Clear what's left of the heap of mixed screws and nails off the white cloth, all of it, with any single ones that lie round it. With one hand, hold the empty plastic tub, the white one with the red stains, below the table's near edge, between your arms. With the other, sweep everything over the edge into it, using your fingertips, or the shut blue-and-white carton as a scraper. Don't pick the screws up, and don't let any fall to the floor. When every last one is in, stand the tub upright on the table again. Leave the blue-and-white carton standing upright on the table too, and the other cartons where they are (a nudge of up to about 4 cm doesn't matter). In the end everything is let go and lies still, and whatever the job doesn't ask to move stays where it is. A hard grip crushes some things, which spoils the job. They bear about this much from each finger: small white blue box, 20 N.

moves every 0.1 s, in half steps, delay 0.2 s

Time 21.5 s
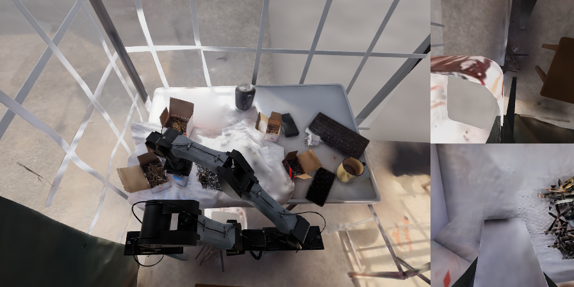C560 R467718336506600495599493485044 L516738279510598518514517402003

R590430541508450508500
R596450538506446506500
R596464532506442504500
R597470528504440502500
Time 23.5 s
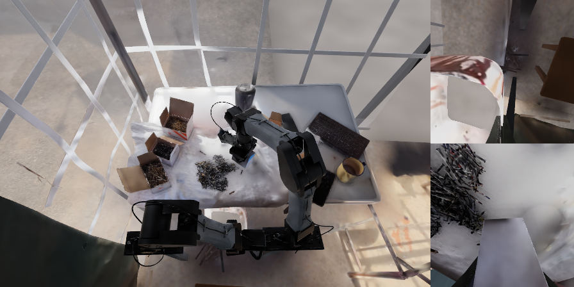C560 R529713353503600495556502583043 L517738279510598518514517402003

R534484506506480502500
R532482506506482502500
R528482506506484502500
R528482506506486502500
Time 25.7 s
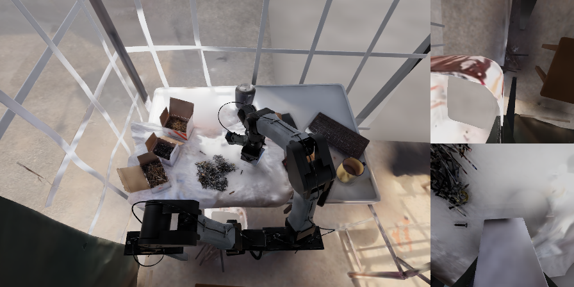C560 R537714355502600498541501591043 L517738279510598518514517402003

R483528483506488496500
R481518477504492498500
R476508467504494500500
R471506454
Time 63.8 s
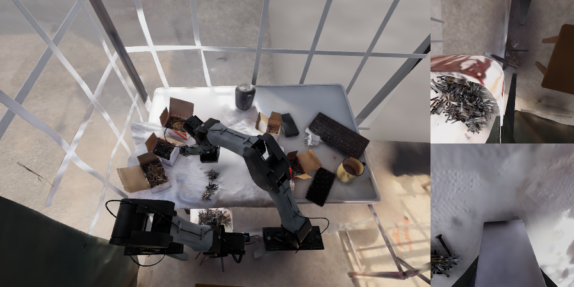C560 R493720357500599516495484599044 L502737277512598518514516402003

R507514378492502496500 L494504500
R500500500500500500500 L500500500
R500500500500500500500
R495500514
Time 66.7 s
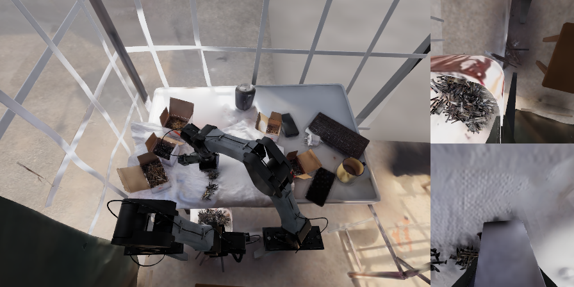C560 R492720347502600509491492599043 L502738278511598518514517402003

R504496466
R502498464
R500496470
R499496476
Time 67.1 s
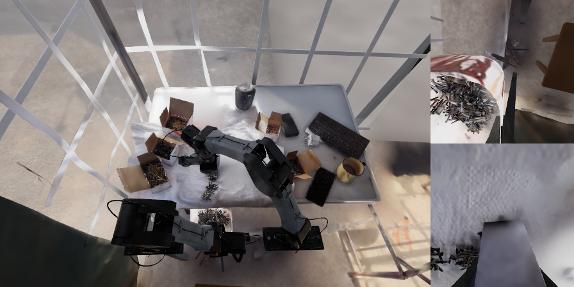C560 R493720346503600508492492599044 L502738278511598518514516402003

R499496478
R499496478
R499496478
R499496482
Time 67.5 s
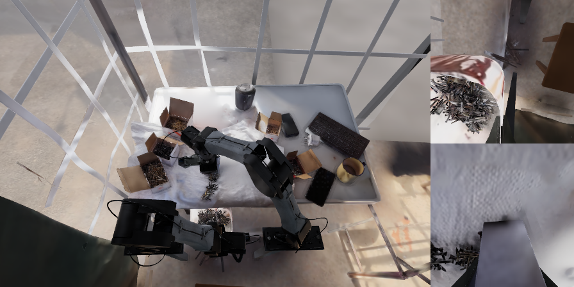C560 R493720345503600508492492599044 L502738278511598518514516402003

R499496488
R500500500500500500500
R500500500
hold
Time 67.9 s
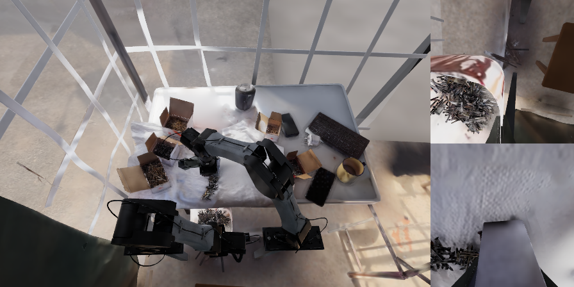C560 R493720343503600507492493599044 L502738278511598518514516402003

hold
R500500494
R501498486500502500500
R502498470498504502500
R500498460498506502500
R501498448498506502500
R499498444
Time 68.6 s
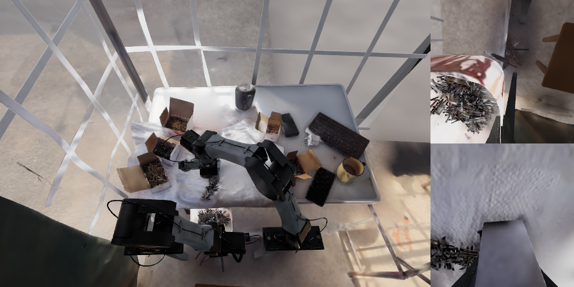C560 R494720339504600507493494600044 L502738278511598518514516402003

R499498442
R499498444
R499498446
R499498446
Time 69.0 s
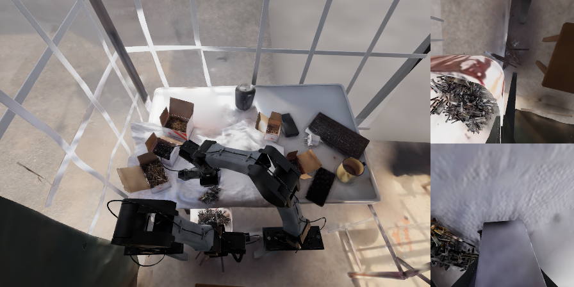C560 R494720329504600506493494600044 L502738278511598518514516402003

R499498446
R499498444
R499498444
R499498444
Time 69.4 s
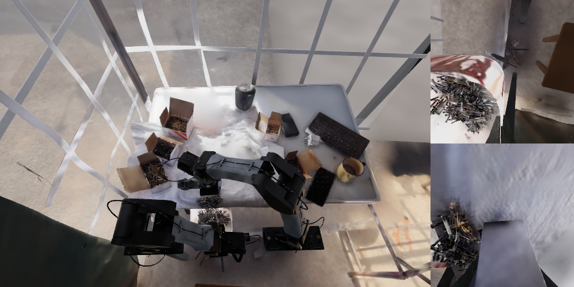C560 R495720319504600506493494600044 L502738278511598518514516402003

R499496444
R499496444
R499488452
R496478460502504504500
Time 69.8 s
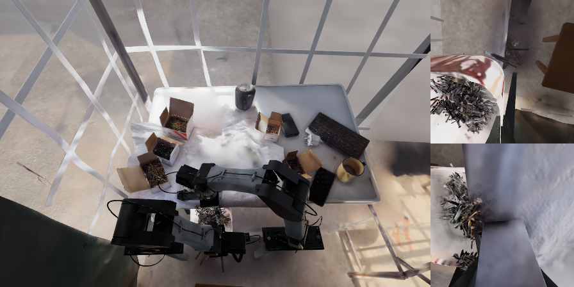C560 R495720309504600506493494600044 L502738277511598518514516402003

R501458484504506504500
R502438504504506506500
R514446539504504506500
R514456563506504508500
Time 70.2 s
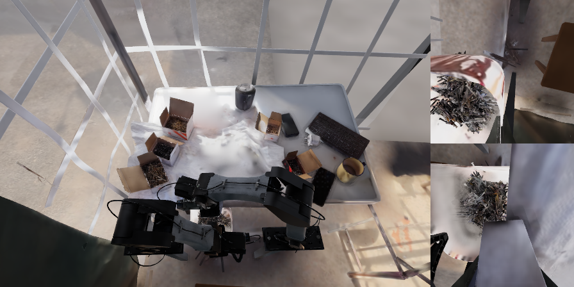C560 R498717302506600504494496600044 L502738277511598517514516402003

R523470586506502508500
R533476590504498506500
R539482590502494506500
R543486587502492504500
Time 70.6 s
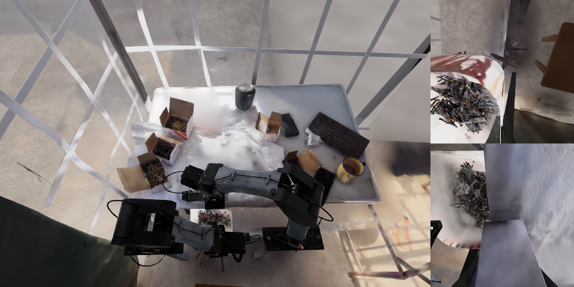C560 R502714311504600504498496600044 L502738277511598517514516402003

R547488583502492502500
R549488581502492502500
R549490583502492502500
R547490585502492502500
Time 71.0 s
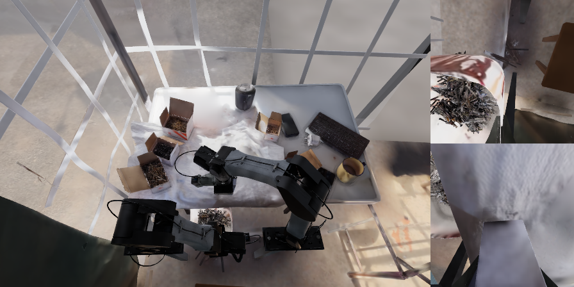C560 R510714324503600502500498600044 L502738277511598518514516402003

R545490587502490502500
R543490591502490502500
R540492595502490502500
R543496593500492500500
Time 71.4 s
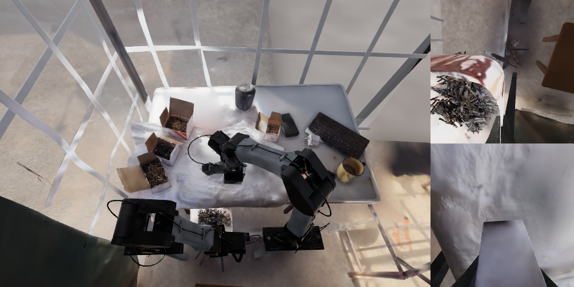C560 R518713335502600502500498600044 L502738278511598518514516402003

R543498591500492500500
R539498586500492500500
R533498578500492500500
R528498568500492500500
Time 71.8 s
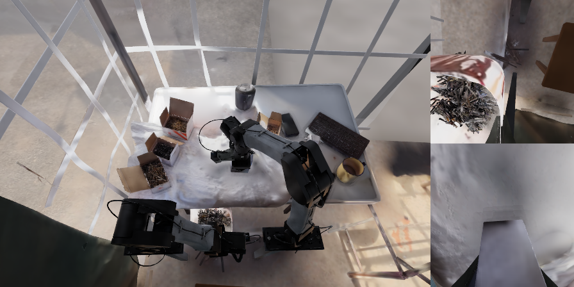C560 R526713347502600500500500600044 L502738278511598518514516402003

R521498553502492500500
R519498547502494500500
R517498545
R515498545
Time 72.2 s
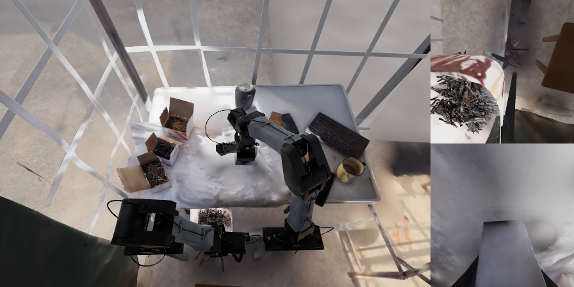C560 R529713353501600499498501600044 L502738278511598518514516402003

R516500541
R516500539
R516500537
R516500537
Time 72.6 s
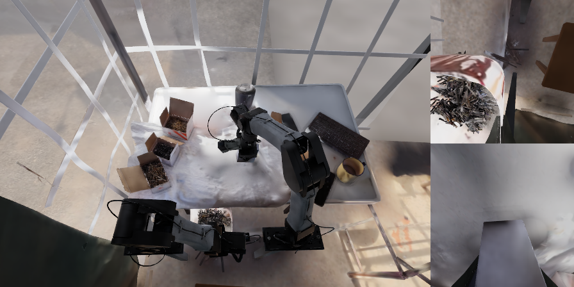C560 R531713356501600499498501600044 L502738278511598518514516402003

R514498535
R510498531
R508500527
R509500525
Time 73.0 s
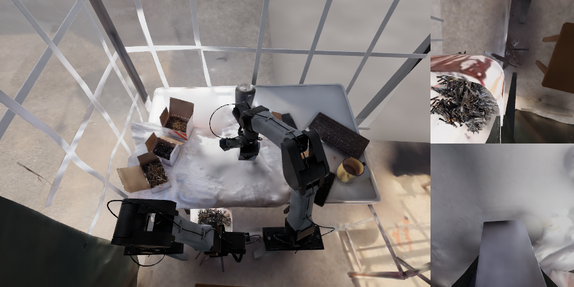C560 R532713358501600499498501600044 L502738278511598518514516402003

R509500525
R507500520
R503500512
R502500506
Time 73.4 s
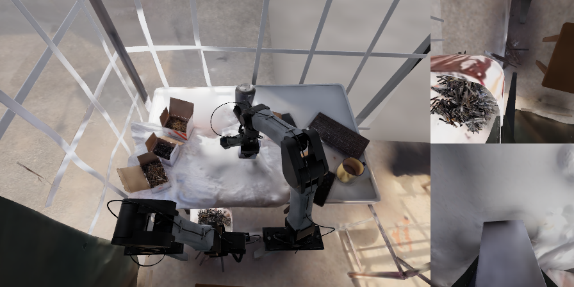C560 R533713361501600499497501600044 L502738278511598518514516402003

hold
hold
hold
R502510500 L503498488
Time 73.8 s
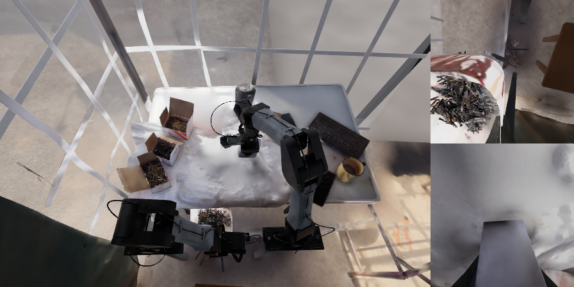C560 R533713361501600499497501600044 L502738278511598518514516402003

R502520500 L507496476
R504532498 L517492453
R504540496 L528488432
R509542486494500496500 L534476430498494496498
R509540483494500496500 L528464440498492496498
R509532486 L518444465500490496498
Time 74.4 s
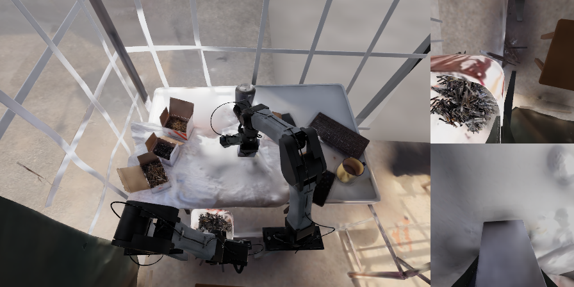C560 R533716363500600500497500600044 L504736269511598518510517402003

R509524486 L509426483500490496498
R509520486 L513412491498492492498
R509518486496500498519 L523400491499494486498
R507518486496500498519 L527398490497498484498
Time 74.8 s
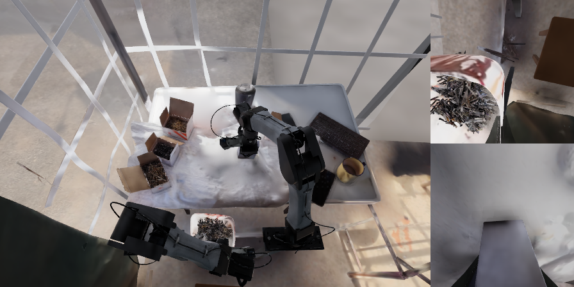C560 R533718363500600500497500600044 L503727266505598519512519403003

R507518486496500498510 L519400489497498486498
R507518486496500498512 L514402497497498488498
R507512488496500498512 L512404503497498490498
R504498494498500498507 L511412519497498490498
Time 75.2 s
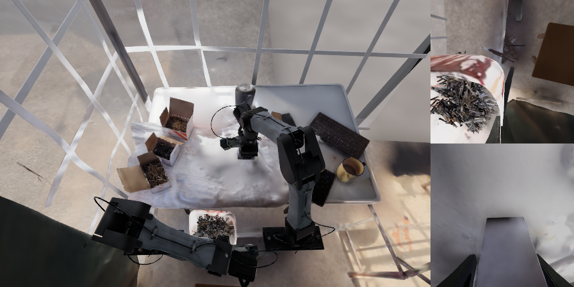C560 R533720362501600499497501600068 L504712266507598519513518403003

R502484498 L510418535497500488498
R502458498 L503438554499500490498
R500430502 L496452564498504492498
R493402516508500502500 L492470572498506494498
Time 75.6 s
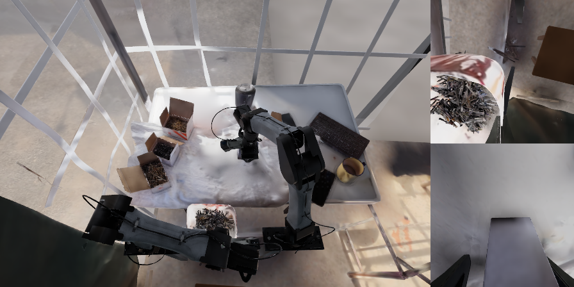C560 R534720359503600496497504600074 L503701271509598519516518403003

R488386525514500505500 L490480576498508494498
R499382522516500505500 L484490575498510498498
R509380519518500507500 L478500575496512500498
R529388510518500507500 L478508573496512500498
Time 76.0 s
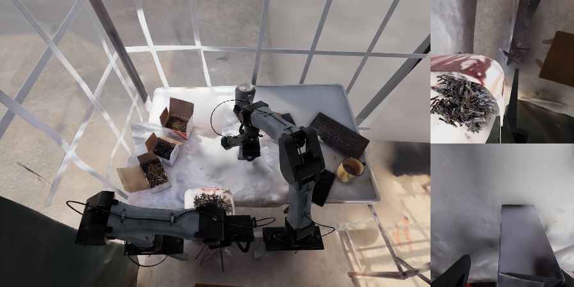C560 R534710359504600492497508600074 L502697285510597520519518404003

R548396505516500507500 L478508571496514500498
R548410501514500505500 L480506569496514498498
R542420502516498505500 L480506569496514498498
R522436505514496505500 L482518565496514498498
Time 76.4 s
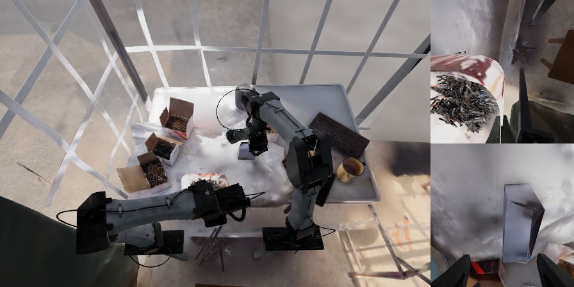C560 R542699358503600493499507600074 L498698299509598520520518404003

R510448505514496505500 L485530557496514498498
R500456506514496503500 L492530534496514500498
R498458506512498503500 L495538520494514500498
R498460506512498503500 L499540514494512498498
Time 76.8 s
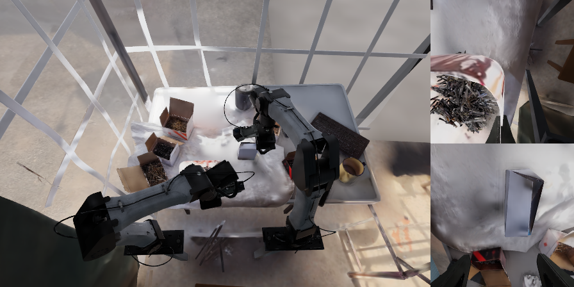C560 R545696358503600493498507600074 L494700311510597521519519404003

R498460506512498503500 L501540516494508498498
R498464506512500503500 L500530508492506500498
R498476504508500502500 L502528502494506498498
R498492502 L506526498494504496498
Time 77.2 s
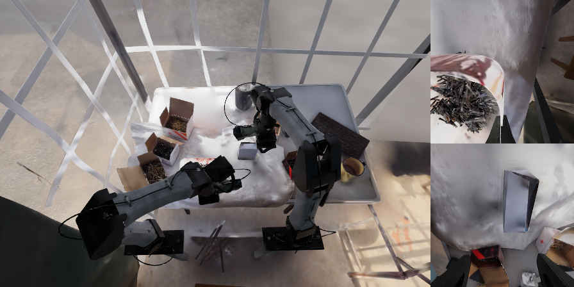C560 R545692359502600498497502600074 L493705315509598520516518403003

L506528496494504496498
R500504498 L504528496494502496498
R500504498 L504524496494502496498
R500504498 L506524496494502496498
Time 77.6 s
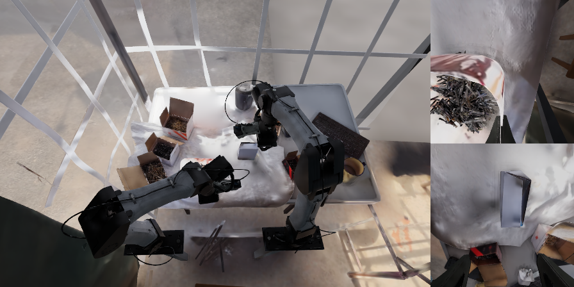C560 R545690359501600500497500600074 L493708316510597520515518403003

R500504498 L506524496494502496498
R500504498 L506520494494502496498
L504516492494502498498
L504512492494502496498
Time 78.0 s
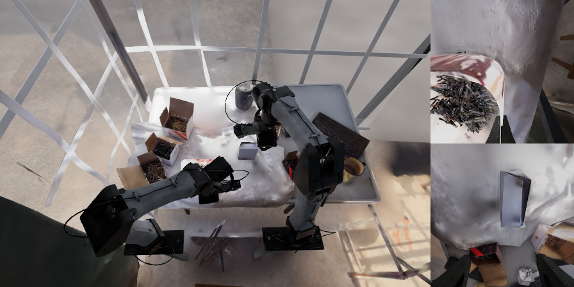C560 R545690359501600500497500600074 L493711316510597520515518403003

L504512492494502496498
L504512492494502496498
L504512492494502496498
L504512492494502498498
L504510492494502498498
L503510490494502498498
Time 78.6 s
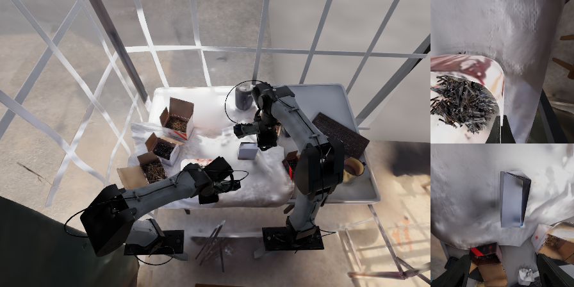C560 R545690359501600500497500600074 L493711316510597520515519403003

L502510492494502498498
L502508492
L500508492
L500508492
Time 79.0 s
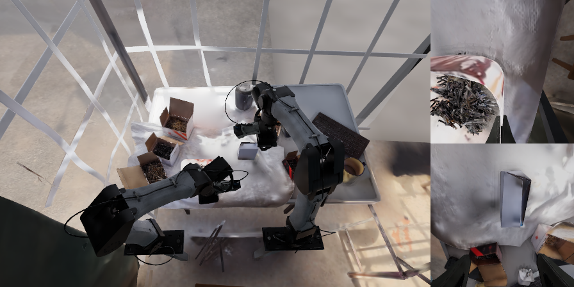C560 R545690359501600500497500600074 L493711317511597520514518403003

L500508492
L500508492
L500508492496500500516
L500508492496500500516
L499510488494500502511
L497508486494500502500
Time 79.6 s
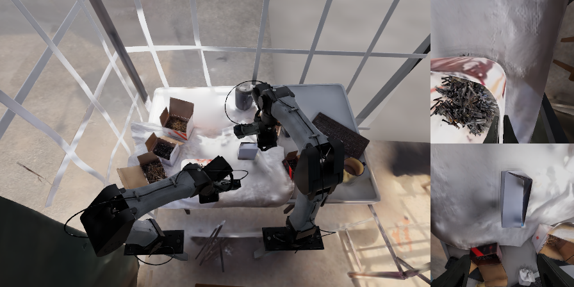C560 R545690359501600499497501600074 L494711317512597521515519403017

L499504488494500502500
L499502490
L500494492496500500516
L500486496498500500516
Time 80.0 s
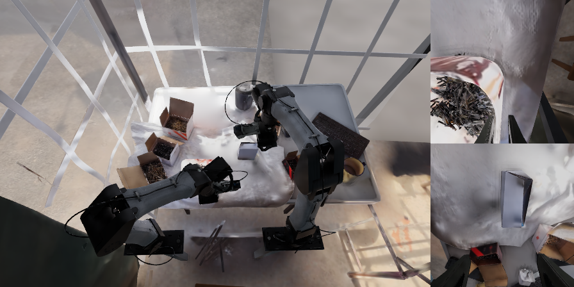C560 R545690359501600499497501600074 L493712316511598519514517402017

L500458494500500498514
L502432496504500496507
L510404503509498490510
L514388507513498485507
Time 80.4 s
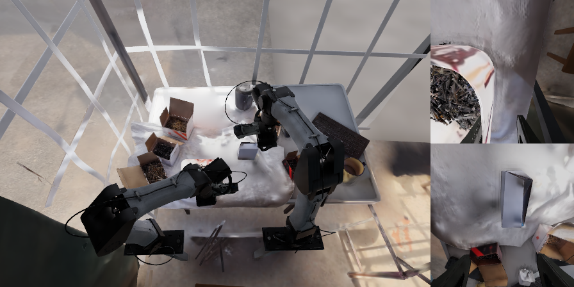C560 R545690359501600499497501600074 L489711313505599513513512402038

L500390504513498485500
L488398501511498487500
L476404501511498489500
L472406502511500489500
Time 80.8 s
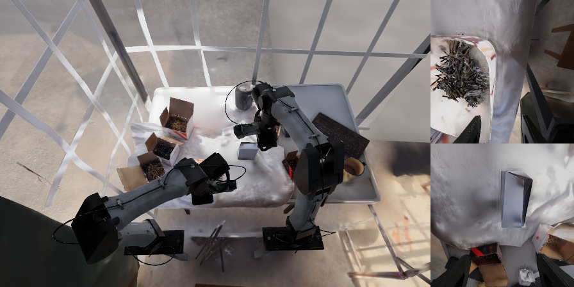C560 R545690359501600499497501600074 L487697310506599514513513402044

L486428507511500489500
L501450512511502489500
L507468512509502490500
L505474510506500492500
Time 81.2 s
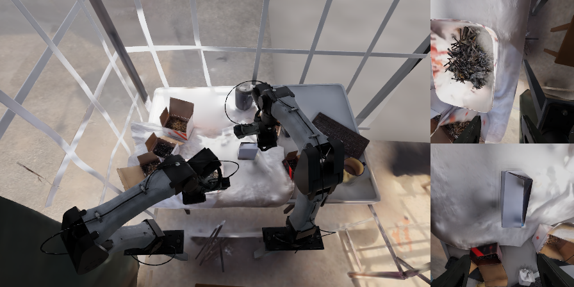C560 R545690359501600499497501600074 L483689309508598516514514402044

L505474510506500492500
L505474510506500492500
L506478508506500492500
L504484504504500494500
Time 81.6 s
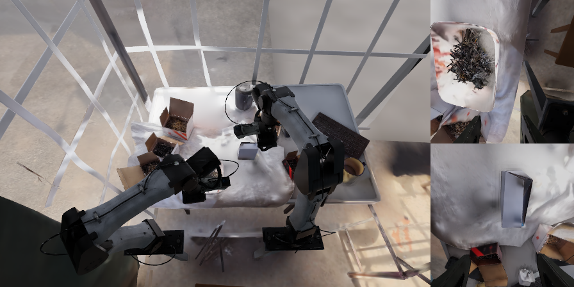C560 R545690359501600499497501600074 L483687310510598517514515402044

L502492502
hold
hold
hold
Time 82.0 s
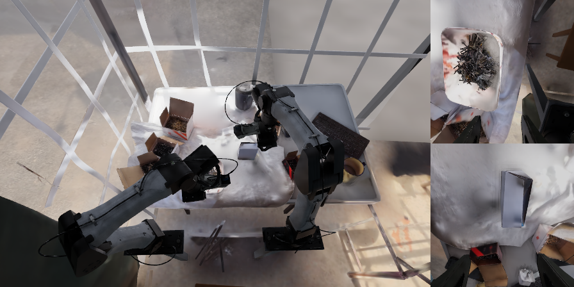C560 R545690359501600499497501600074 L483686311512598518514516402044

hold
hold
hold
hold
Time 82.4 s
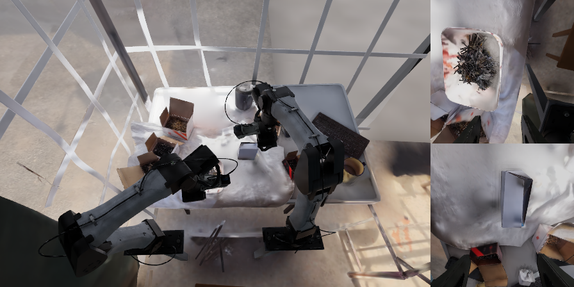C560 R545690359501600499497501600074 L483686311512598518514516402044

hold
hold
hold
hold
